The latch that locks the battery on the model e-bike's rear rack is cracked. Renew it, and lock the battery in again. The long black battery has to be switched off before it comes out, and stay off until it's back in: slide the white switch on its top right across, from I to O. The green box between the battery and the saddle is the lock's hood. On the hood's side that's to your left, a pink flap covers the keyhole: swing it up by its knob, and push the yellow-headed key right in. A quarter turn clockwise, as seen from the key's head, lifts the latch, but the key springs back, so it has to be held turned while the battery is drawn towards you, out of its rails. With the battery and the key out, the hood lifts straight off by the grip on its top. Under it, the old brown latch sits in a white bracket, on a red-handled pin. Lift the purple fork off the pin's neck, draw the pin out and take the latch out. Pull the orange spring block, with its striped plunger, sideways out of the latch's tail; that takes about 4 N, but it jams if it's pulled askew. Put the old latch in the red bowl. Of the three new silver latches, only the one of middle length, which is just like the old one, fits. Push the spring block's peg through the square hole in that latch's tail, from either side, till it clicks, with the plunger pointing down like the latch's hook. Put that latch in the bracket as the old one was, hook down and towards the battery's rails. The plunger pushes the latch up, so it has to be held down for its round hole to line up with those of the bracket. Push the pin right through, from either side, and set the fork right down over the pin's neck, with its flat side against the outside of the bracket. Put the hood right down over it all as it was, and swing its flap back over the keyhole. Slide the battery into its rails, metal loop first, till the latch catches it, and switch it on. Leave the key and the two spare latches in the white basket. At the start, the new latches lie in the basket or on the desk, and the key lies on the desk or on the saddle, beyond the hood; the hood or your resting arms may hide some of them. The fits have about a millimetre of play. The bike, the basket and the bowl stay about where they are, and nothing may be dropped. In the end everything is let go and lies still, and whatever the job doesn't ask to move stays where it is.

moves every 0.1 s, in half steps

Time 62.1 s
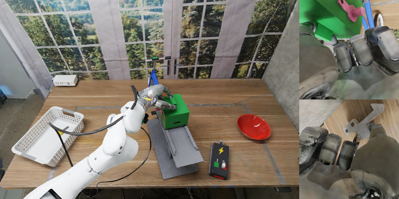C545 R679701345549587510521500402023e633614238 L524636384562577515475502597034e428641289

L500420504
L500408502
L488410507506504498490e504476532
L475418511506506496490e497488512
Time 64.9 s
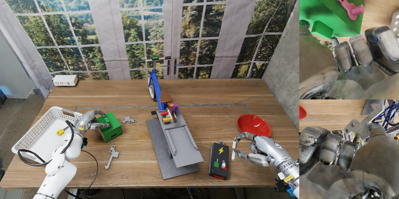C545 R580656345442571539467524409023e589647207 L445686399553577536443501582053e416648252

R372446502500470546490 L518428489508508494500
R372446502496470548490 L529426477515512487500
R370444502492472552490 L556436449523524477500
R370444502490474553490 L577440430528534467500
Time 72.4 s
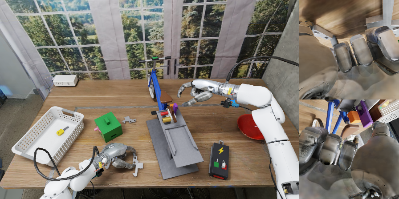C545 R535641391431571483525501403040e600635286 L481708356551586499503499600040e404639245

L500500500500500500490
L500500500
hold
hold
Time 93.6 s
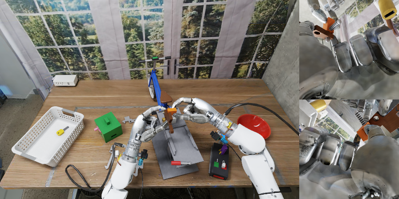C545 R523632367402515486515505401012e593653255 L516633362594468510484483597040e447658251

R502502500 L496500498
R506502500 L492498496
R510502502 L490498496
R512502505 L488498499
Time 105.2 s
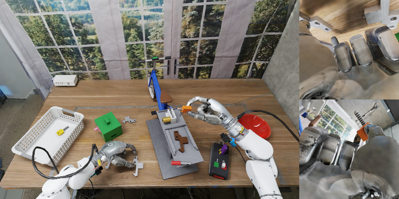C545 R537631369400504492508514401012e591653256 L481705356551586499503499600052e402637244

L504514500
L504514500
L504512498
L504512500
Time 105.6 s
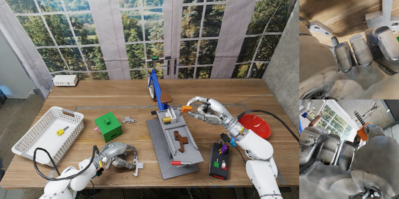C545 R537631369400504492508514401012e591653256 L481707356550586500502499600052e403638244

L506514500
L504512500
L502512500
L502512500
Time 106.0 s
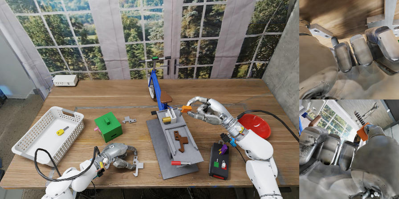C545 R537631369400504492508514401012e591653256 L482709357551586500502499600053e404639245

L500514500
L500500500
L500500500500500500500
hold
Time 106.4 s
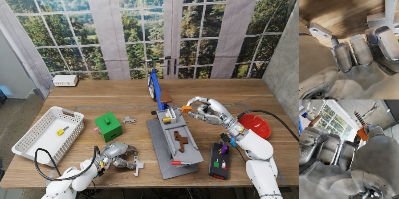C545 R537631369400504492508514401012e591653256 L482708357551586500502498600053e404639245

hold
L500504498
L500504498
L500504498500500500460
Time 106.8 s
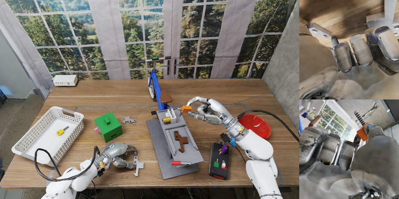C545 R537631369400504492508514401012e591653256 L482708357551586501502498600046e404639245

L500504498500500500460
L498506500500500500463
L498506500498500500463
L498506498498500502463
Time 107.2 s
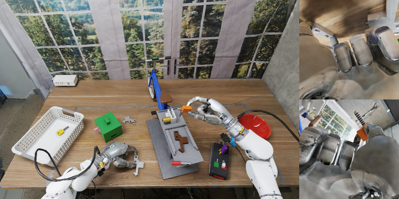C545 R537631369400504492508514401012e591653256 L482708357552586501503498600040e404639245

L496484498
L496462498
L500464500
L502480502
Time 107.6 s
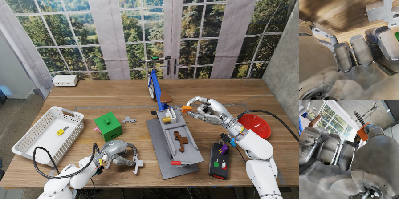C545 R537631369400504492508514401012e591653256 L482704357551586500502498600040e402638245

hold
hold
hold
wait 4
R488508499498502498491 L504480502506500494490
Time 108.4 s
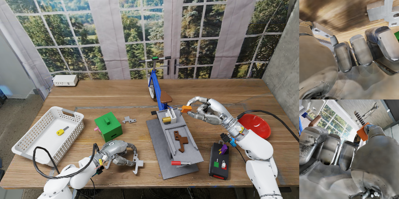C545 R537631370400504492508514401012e591654255 L482703357551586501503498600040e402637244

R476518495 L508458502509500488490
R468522492 L522424503517502471490
R466522492500496502491 L534400506522504455490
R480512495 L538388508515502443490
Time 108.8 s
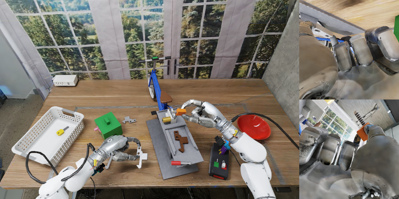C545 R532635368400504492509513401012e589654254 L488686357571570508503486599040e403638243

R492506500 L538386508507502438490
L541378512503500434490
L543378514497498430490
L549380510493498430490
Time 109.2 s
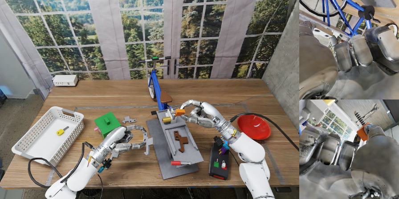C545 R531635369400504491509513401012e589654255 L496662359595529509495487599040e411644243

L552380508493496432490
L552380506495494438490
L554376505497492440490
L548398506500492452490
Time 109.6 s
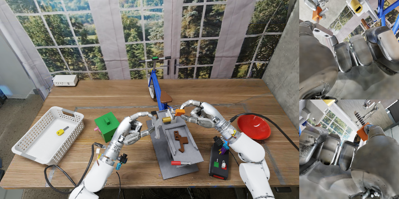C545 R531635369400504491509513401012e589654255 L505639361598489513486495599040e423651242

L546420504500494464490
L546462508501496480490
L552488508502498490490
L532502506
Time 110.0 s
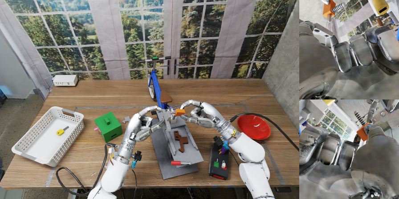C545 R531635369400504491509513401012e589654255 L513632362596476516483496598040e432655243

L512498503
L502498502
L500498502
hold
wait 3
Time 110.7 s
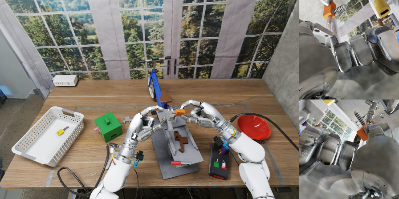C545 R531635369400504491509513401012e588654255 L514632362596476516483496598040e433655244

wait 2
R494498498
R490494498
R490494498
R490496498
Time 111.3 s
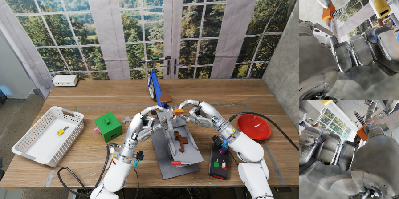C545 R530634368400504491509514401012e588655255 L514632362596476516483496598040e433655244

R488496499
R488496499
R488496499
R488498499
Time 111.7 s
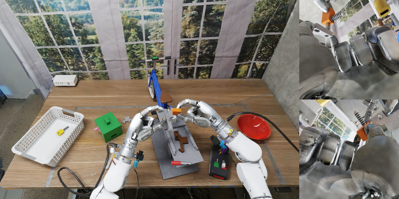C545 R527633368400504491509514401012e587655254 L514632362596476516483496598040e433655244

R488498499
R488498497
R486496497
R486496497
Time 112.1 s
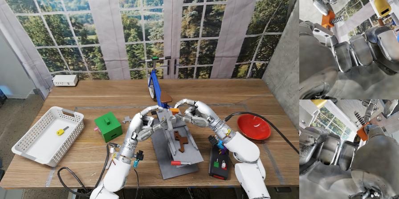C545 R525633368400504491509513401012e587655253 L514632362596475516483496598040e433655244

R486496497
R486496497
R488496499
R486496499
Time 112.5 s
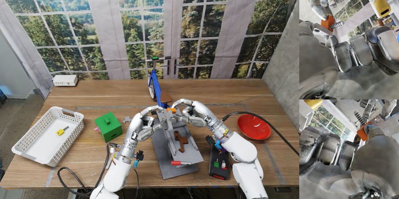C545 R522632367400504491509513401012e586656253 L514632362596475516483496598040e433655244

R486496499
R486496495
R488496495 L504500498
R490498494 L506502498
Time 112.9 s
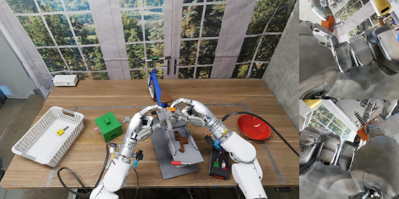C545 R522632367400504492508513401012e585656253 L513632363595475516482496598040e433655244

R490498494 L506502498
R492500494 L506502498
R492500494 L506504498
R492500494 L506504498
R492500494 L506504498
R490500494 L506502498
R496500496 L502500498
R500500500500500500491 L498496500500500500490
L498496498500500500519
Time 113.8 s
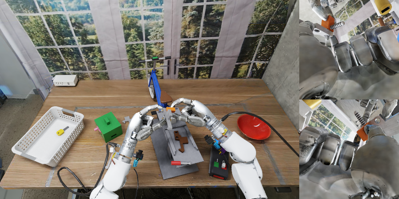C545 R522632368400504492508513401012e585656253 L513631363595475516482496598040e433655244

L498498498500500498519
L498498498500500498517
hold
hold
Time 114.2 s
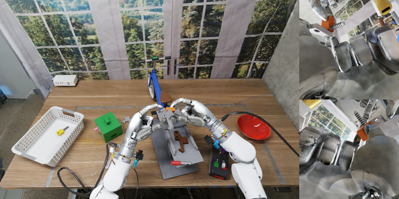C545 R521631367400504492508513401012e585656253 L513631363595475516482497598053e432655243

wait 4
L480504497
L462510494
R507506522502500502491 L447528487498496506472
R516512543504500506491 L445542479494494508472
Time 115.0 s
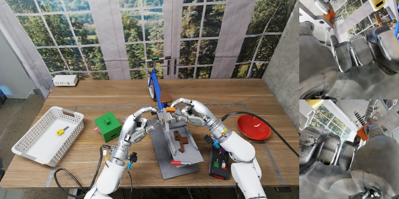C545 R522633370400503492508514401012e585655256 L506634360595475517481497598033e428654240

R522508573504494496491 L468562453485498523488
R522502589503486486491 L493576432480504535500
R529518603501486472491 L522580413482514543500
R533544609498490462491 L542578406484520545500
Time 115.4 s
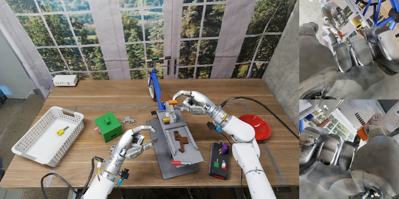C545 R527639386403516484518511402012e587647276 L507648347599501514486504599025e418647228

R528546587498494466491 L546568410492518538500
R521528565499496476491 L544562416499516530500
R510512534499498488491 L529552437505506516500
R505498514 L516544453508498504500
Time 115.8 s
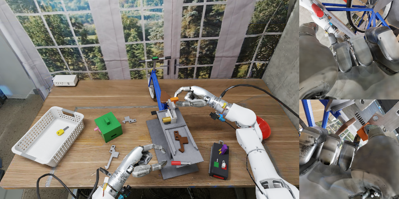C545 R530645396406529481522507403012e589637291 L514658333598518506493500600025e413642223

R502496502 L505528476
L502518492
L498504502
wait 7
L516502501500506500500
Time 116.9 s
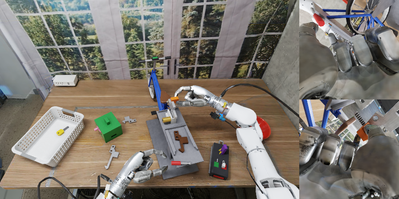C545 R530645396406529481522508403012e589637291 L515661331598517507493500600025e415643222

L534506500500512500500
L542504502500510500500
L540504502
L526502501
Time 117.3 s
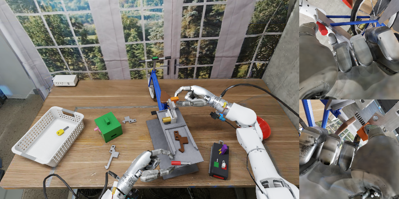C545 R530645396406529481522508403012e589637291 L522662331598517502498500600025e417646225

L510500500
L500500500500502500473
L500500500500502500473
L500502500500500500492
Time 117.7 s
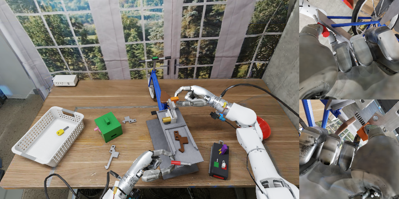C545 R530645396406529481522508403012e589637291 L523662331599517502498499600011e417646226

L500502500500500500492
L500500500500500500492
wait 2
L500478500
L498456502
L485448527494498500492
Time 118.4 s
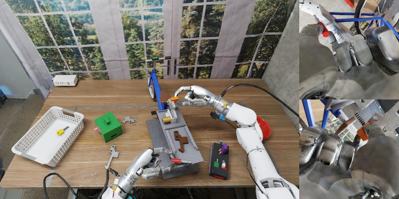C545 R530645396406529481522508403012e589637291 L523657332599517501498501600011e417646226

L474458551490496500492
L454460584482488497492
L439456607476482491492
L428454618471476483492
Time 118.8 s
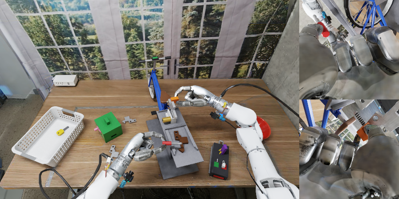C545 R530645396406529481522508403012e589637291 L513651349599513508490519598011e416646229

L424456620467472480492
L434476623463476484492
L444488629459482490492
L468504618468492504492
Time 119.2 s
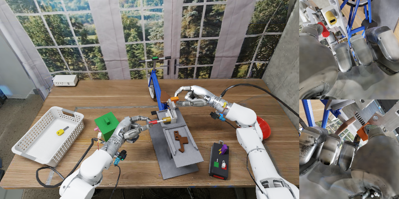C545 R530645396406529481522508403012e589637291 L502652372598509519479548585011e420650239

L485510603479502515492
L505526566489504513492e494494584
L518534535496502506492
L518528509
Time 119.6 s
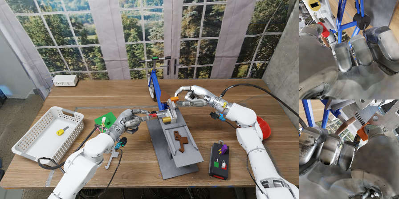C545 R530645396406529481522508403012e589637291 L502657382597516516477553581011e420650253

L508512504
L500494504
L500494504
L500496502
L500496502
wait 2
R500506500498500500491
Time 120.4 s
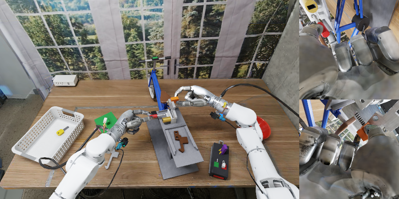C545 R530645396406529481522507403012e589637291 L503658383597516516477553581011e420650254

R502510500496502498491
R504512498494502498491
R504514498494502496491
R504516500
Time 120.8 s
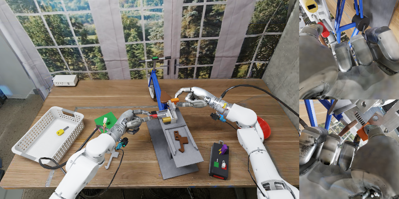C545 R531647396407530481521504402012e589638290 L503658383597516516477553581011e420650254

R502516500
R500516500
R498514500
R498514502
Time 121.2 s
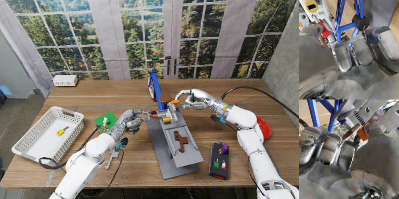C545 R531650396407531481521504402012e589638290 L503658383597516516477553582011e420650254

R498512502
R498514502
R498514500
R498512500
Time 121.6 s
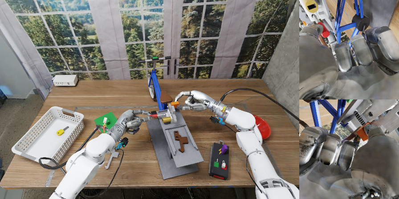C545 R531652396407531481521504402012e588637291 L503658383597516516477553582011e420650254

R498512502
R498516502
R498516500
R500516500
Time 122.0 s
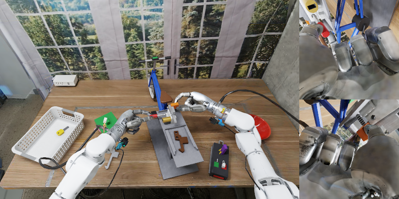C545 R531654396407530482521504402012e588636292 L503658383597516516477553582011e420650254

R498516500
R498516500
R498510500
R498506500
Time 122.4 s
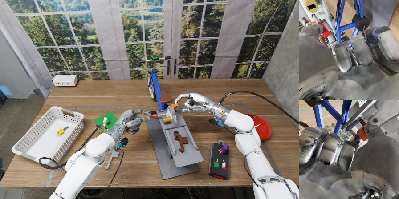C545 R531656396407530482521504402012e587636294 L503658383597516516477553582011e421650254

R498504500
R498504500
R498504500
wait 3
L502498502500496502492
L504498504500492502492
L506498500498494502492
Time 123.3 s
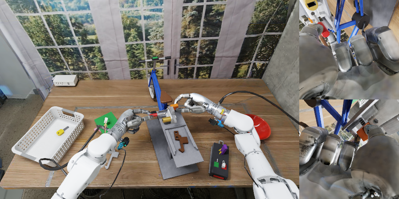C545 R531656396407531482521504402012e587636294 L503657384596517520474553581011e422651254

L506500498498496502492
L508500502
L514500503
L510502502
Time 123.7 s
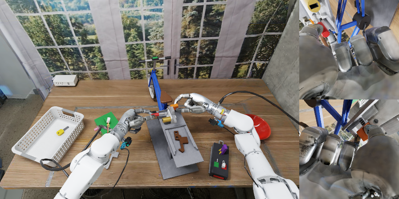C545 R531656396407531482521504402012e587636294 L505657384596518521473553580011e423651254

L510504502
L510504504
L508504502
L510502502
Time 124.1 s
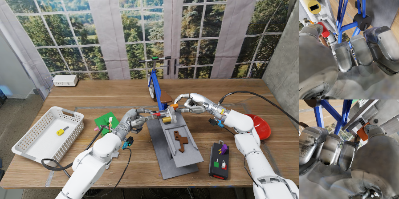C545 R531656396407531482521504402012e587636294 L506657384596518521472553580011e424652255

L514502501
L514502501
L514500501
L516500501
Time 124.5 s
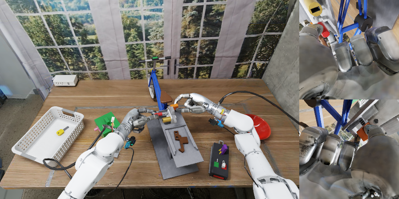C545 R531656396407531482521504402012e587636294 L509657385596518521472553580010e425652256

L514500501
L512502501
L514502503
L514500501
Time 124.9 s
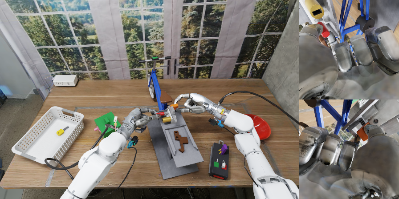C545 R531656396407531482521504402012e587636294 L511657385596519521472553580010e426652257

L514500501
L516500501
L516500501
L500500500
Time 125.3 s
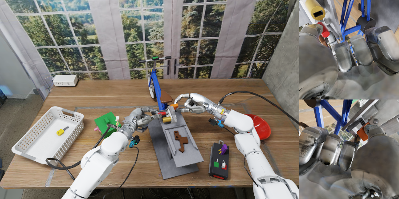C545 R531656396407530482520503402012e587636294 L512657386596519521472553580010e427653258

L500500500
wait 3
L504500500
L506500502
L506500502
L504500500
hold
L500500500
L498500500
hold
hold
L502500500
L504500500
L506500502
L506500502
L504500500
L500500500
R500498500 L496500498
R500496500 L496500498
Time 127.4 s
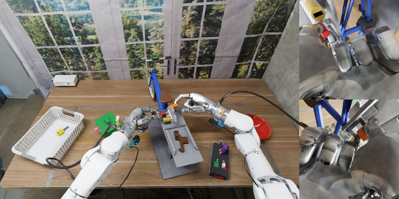C545 R531656396407530482520503402012e587636294 L512657386596518521473553580010e427652258

R500496500 L498500500
R500494502 L502500500
R500496500 L506500502
R502498500 L508500502
